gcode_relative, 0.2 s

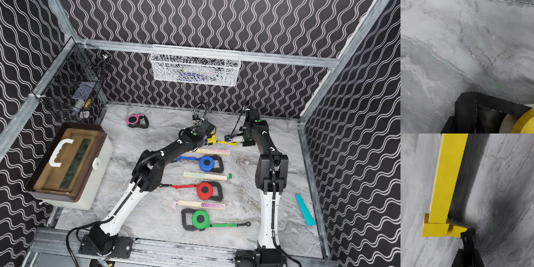R 561 -244 24, 32 7 -94, 92 20 33, 10. L 559 10 26, 66 13 -74, 20 -98 1, 19. Camera -90 -47 995, 57 3 -82, 9 -100 3

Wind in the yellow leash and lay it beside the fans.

T1 G91 G1 X0.2 Y-0.2 Z0.6 A0.0 B0.0 C0.0 S0.0
T2 G91 G1 X-0.2 Y0.1 Z-0.5 A0.0 B0.0 C0.0 S0.0
